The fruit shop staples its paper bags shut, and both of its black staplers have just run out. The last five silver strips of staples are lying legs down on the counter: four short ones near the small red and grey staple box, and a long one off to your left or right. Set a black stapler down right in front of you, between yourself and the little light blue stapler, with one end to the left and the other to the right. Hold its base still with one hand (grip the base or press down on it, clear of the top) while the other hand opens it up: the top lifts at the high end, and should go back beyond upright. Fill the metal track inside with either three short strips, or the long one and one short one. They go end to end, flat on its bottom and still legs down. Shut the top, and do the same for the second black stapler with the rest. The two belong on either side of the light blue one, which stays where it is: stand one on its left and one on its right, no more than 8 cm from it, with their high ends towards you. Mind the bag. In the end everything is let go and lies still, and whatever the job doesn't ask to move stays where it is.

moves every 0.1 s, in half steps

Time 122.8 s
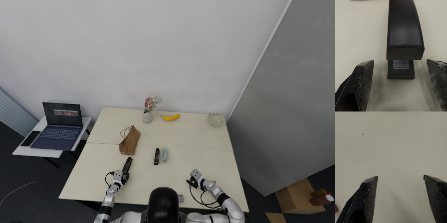C547 R537749330440563550564501577045e578695271 L430761343516550585598500482053e424723261

L507512513
L507510513
L509512512
L506510509
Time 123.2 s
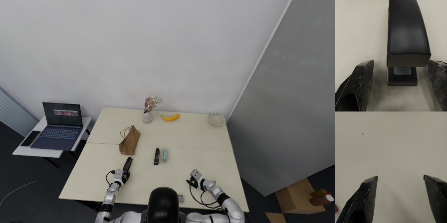C547 R537749330440563550564501577045e578695271 L430763345516551585598500482053e424724264

L508512507
L507514505
L507516505
L507518503
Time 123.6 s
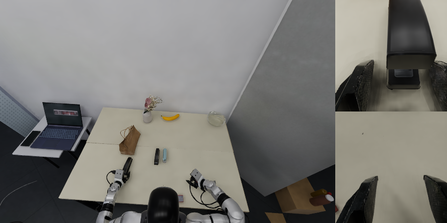C547 R537749330440563550564501577045e578695271 L430764347516549586598500482053e425725265

L506516499
L500500500500500500500
L500500500
hold
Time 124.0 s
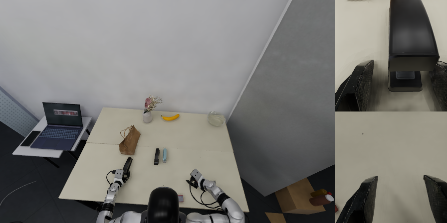C547 R537749330440563550564501577045e578695271 L430764347516548586598501481053e425726265

hold
hold
R476496503499486496500 L502502500500500500460
R450494507496474493500 L502502500500500500460
